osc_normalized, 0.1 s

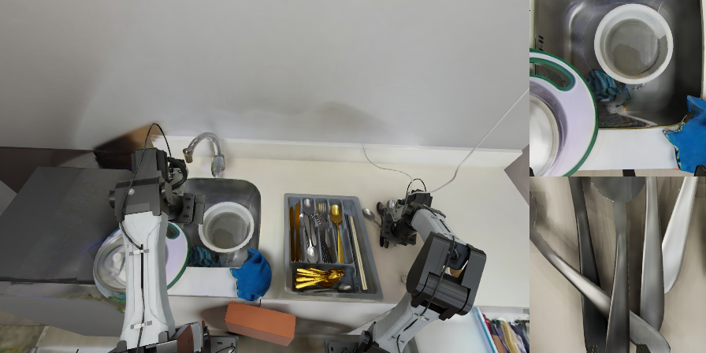R 354 -381 38, 22 -7 -97, -28 -96 1, 23. L 274 277 293, 43 -1 -90, 0 -100 1, 92. Camera -69 72 877, 63 0 -78, 3 -100 3

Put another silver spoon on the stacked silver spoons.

[-0.003, 0.001, -0.011, 0.001, 0.005, -0.001, 0.49, 0.000, 0.000, 0.000, 0.000, 0.000, 0.000, -1.00]
